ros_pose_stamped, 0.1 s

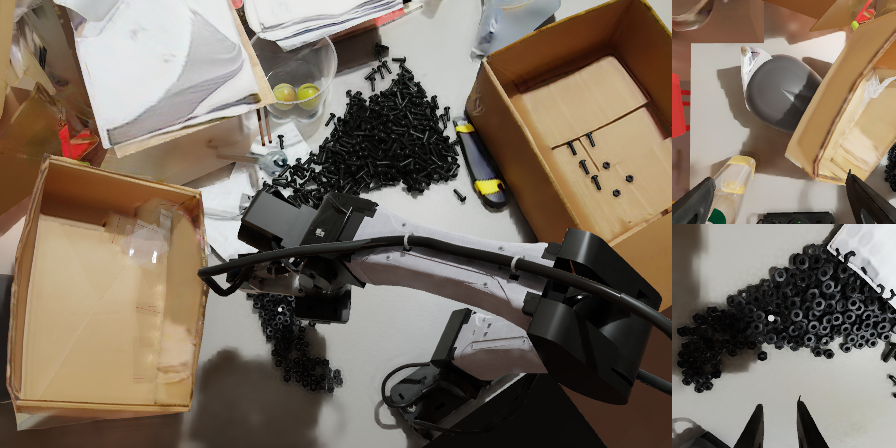R 177 -117 74, 6 9 -99, 80 -60 -1, 21. L 269 274 304, 43 -2 -90, -1 -100 2, 92. Camera -14 -18 932, 29 -19 -94, -55 -84 0
right_pose: {position: {x: 0.1768, y: -0.1172, z: 0.0739}, orientation: {x: -0.893, y: -0.447, z: -0.045, w: 0.027}}
right_gripper: {position: 0.0206}
left_pose: {position: {x: 0.2690, y: 0.2737, z: 0.3039}, orientation: {x: 0.975, y: -0.003, z: 0.221, w: 0.009}}
left_gripper: {position: 0.0916}

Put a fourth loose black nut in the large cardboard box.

right_pose: {position: {x: 0.1682, y: -0.1110, z: 0.0537}, orientation: {x: -0.901, y: -0.432, z: -0.039, w: 0.015}}
right_gripper: {position: 0.0199}
left_pose: {position: {x: 0.2691, y: 0.2738, z: 0.3041}, orientation: {x: 0.975, y: -0.003, z: 0.222, w: 0.009}}
left_gripper: {position: 0.0918}
